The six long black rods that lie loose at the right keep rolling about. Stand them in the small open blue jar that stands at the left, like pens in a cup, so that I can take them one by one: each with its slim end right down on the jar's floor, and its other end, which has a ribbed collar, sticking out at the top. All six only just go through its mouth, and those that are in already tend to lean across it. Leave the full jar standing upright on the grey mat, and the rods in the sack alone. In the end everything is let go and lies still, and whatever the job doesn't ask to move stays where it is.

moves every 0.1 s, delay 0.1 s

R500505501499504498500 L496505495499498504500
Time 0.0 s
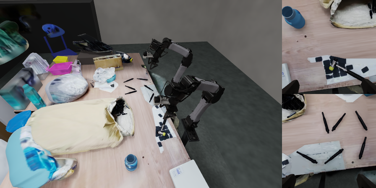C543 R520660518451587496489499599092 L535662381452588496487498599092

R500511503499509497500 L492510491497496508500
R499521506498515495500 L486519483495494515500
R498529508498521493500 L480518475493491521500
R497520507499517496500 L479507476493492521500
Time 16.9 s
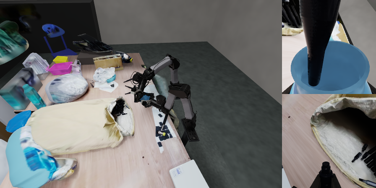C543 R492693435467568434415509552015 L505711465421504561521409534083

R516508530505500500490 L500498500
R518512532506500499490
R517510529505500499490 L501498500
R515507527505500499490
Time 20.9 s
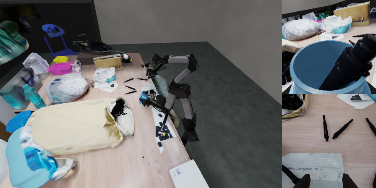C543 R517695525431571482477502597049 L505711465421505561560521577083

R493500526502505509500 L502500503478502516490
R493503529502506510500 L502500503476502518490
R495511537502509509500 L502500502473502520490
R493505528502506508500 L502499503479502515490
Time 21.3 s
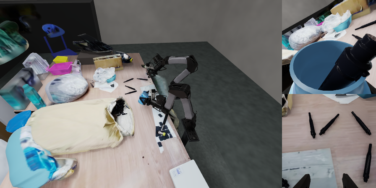C543 R520700535428569491488501599049 L505711465421505561555548568083

R491506527502506508500 L502499503478502516490
R491510530502508509500 L502500503476502518490
R494518536502511508500 L502499503472502520490
R492511528502508507500 L502499503478502516490
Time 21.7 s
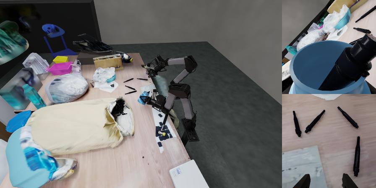C543 R521706544426567499499500600049 L505711465421505561546571554083

R490509529503509508500 L502500503482502513490
R490510532503511509500 L502500503484502511490
R493517534502513508500 L502500503486502510490
R493513530502511507500 L502500503489502508490
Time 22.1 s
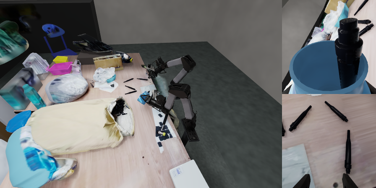C543 R522714551424565506509501600049 L505711465421505560535585539083

R491508527504508507500 L502500503493502505490
R491505525505506507500 L502500503496501503490
R492507522504505506500 L502500503498501501490
R493506518503504505500 L502500503
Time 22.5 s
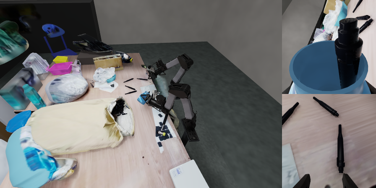C543 R522720556424564511516501599049 L505711465420505560530590533083

R493504516503503505500 L502500503
R493502514503503505500 L502500503
R493502512503503504500 L502500503
R493503511502502504500 L502500502
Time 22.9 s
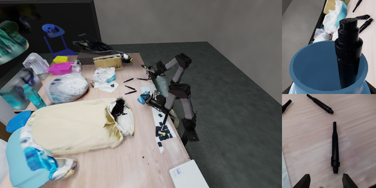C543 R522723559423563514518500598049 L505711465420505560530590532083

R494503512502502504500
R495503511502502503500
R494500509502502503500
R494497507502501504500
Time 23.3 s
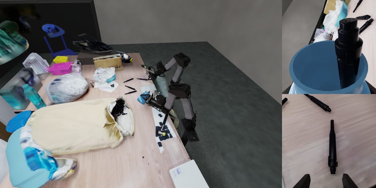C543 R522725561423562515520500598049 L505710465420504560529590532083

R494497506501501503500 L501502500
R495498506501501503500 L501502500
R495498506 L501502500
R495498505 L501502500
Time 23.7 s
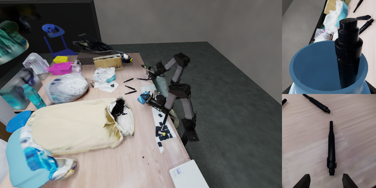C543 R522725561423561516520499598049 L505710465420504560529590533083

R496497503 L501503500
R497497502 L501503500
R499498501 L501503500
L500503500
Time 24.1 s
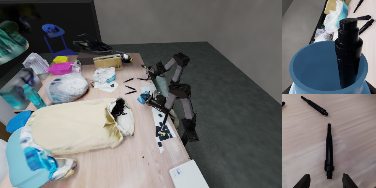C543 R521725562422560517521499598049 L505710465420504560529590533083

L501503500
L501503500
L501503500
L500503500
L500503500
L501502500
L501502500
hold
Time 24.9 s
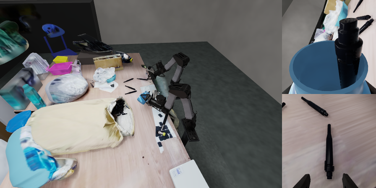C543 R521724562421559517521499598049 L505710465420504560529590532083

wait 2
R495509503
R491517506
R490519507
R490512508503500502500
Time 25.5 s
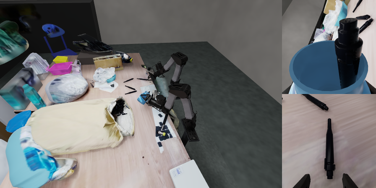C543 R521730562423562515521502598049 L505710465420505560530590532083

R491503509505500503500
R492501507505500503500
R494502505504500503500
R495503503503500502500
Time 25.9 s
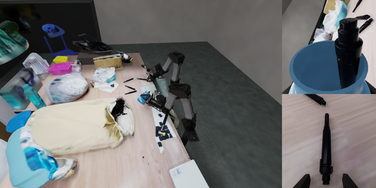C543 R520734564423561516521501598049 L505710465420505560530590532083

R496504502503500502500
R497505500
R498508499
R500511497
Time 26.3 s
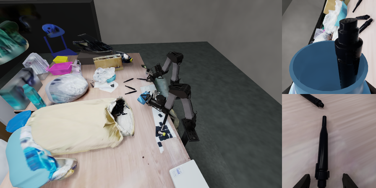C543 R518734566421559517521499598049 L506710465421505560530590532083

R502511495
R504511494499501497500
R505511493498501496460
R506511493498501496460
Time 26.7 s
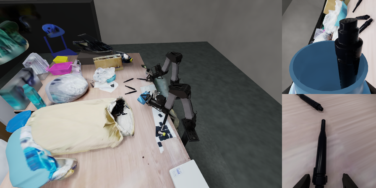C543 R517734567419556518520498598040 L506710465421505560530590532083

R506511493498501496470
R506511493498501496486
R505511494498501496486
R505511494498501496486
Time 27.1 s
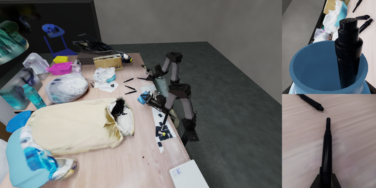C543 R517734566419556518520498598015 L506710465421505560530590532083

R505496495497501496490
R505482495497501496490
R508460490498498495490
R507440488501495495490
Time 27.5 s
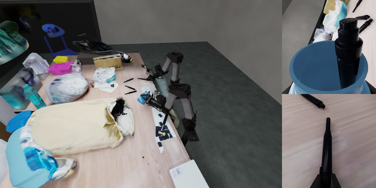C543 R519733564421559517521499598015 L506710465421505560530590532083

R507432487506488494490
R509437483509483491490
R515450472508479487490
R519456463507477486490
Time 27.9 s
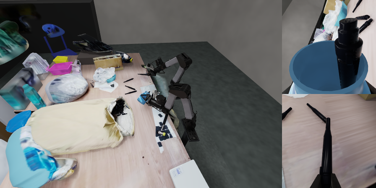C543 R520714562423562515512492599015 L506710465421505560530590532083

R519454456508475486490
R519451453510475487490
R520450449511475487490
R522451447511476488490
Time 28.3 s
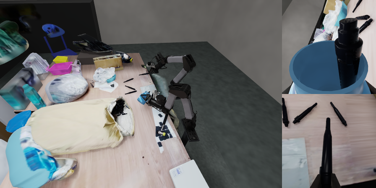C543 R524699547431573501484483597015 L506710465421505560530590532083

R523452445511477487490
R523454444511478487490
R522456444511479488490
R523458446511480488490
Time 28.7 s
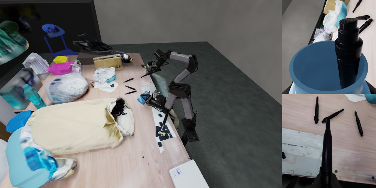C543 R527688531441580492459478589015 L506710465421505560530590532083

R521463453511483489490
R519467461510487490490
R515476472508492491490
R512478474508492491490
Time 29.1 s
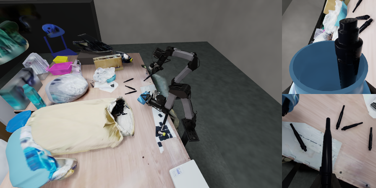C543 R530677512454588487434476571015 L506710465421505560530590532083

R510477471509490492490
R507478477507493495490
R506481478507492495490
R505484480507492494490
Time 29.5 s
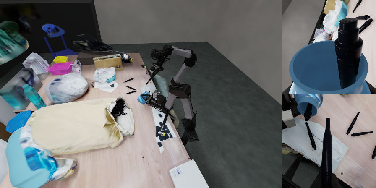C543 R531674501463592488423477559015 L506710465421505560530590532083

R503484481507492495490
R504492485505495497490
R505497492503499500490
R505500495502501501490
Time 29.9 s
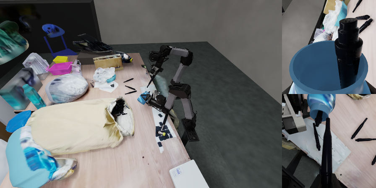C543 R530673494471595490416479549015 L506710465421505560530590532083

R504501495501501501490
R503502496
R501501496500501502490
R499500496
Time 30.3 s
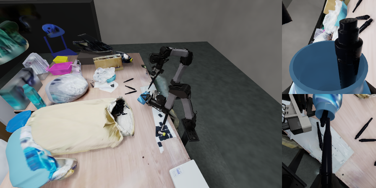C543 R532676491474596491414481548014 L506710465421505561530590532083

R497499495500500503490
R495498494500500504490
R494497495499501504490
R494496497499501504490
